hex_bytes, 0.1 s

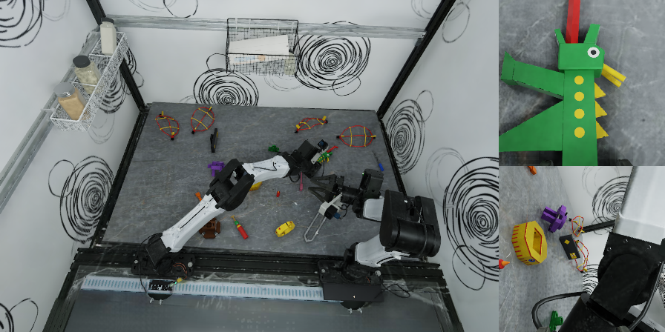R 227 789 441, -93 10 36, 1 -96 27, 42. L 279 916 612, 57 68 47, 64 -1 -77, 40. Camera 930, 1 84 55, 100 -1 0

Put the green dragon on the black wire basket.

8008008008008008008A07FA8027FE8008008008F2
